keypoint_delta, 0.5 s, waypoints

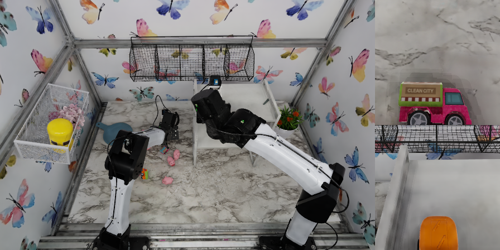R 82 495 500, 0 41 91, 100 0 0, 25. L -102 846 642, -5 76 64, 100 1 7, 68. Camera 872, 0 77 63, 100 -1 0

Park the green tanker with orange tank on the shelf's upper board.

R497513505501503498492504499 L496507509509498501500500503
